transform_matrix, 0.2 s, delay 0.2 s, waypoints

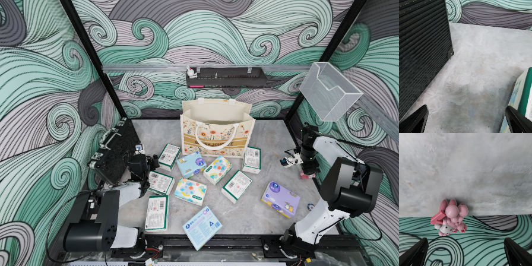R 335 -483 83, 1 -37 -93, 100 -1 2, 94. L 379 344 82, 85 23 -47, 25 -97 -3, 94. Camera -58 59 802, 65 0 -76, 0 -100 0
right matrix: 0.012 1.000 0.013 0.335 0.928 -0.006 -0.373 -0.483 -0.373 0.016 -0.928 0.083; gripper: 0.094
left matrix: 0.463 0.251 0.850 0.379 0.096 -0.968 0.233 0.344 0.881 -0.026 -0.472 0.082; gripper: 0.094

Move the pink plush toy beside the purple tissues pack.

right matrix: 0.138 0.988 -0.065 0.311 0.918 -0.153 -0.366 -0.493 -0.372 -0.009 -0.928 0.070
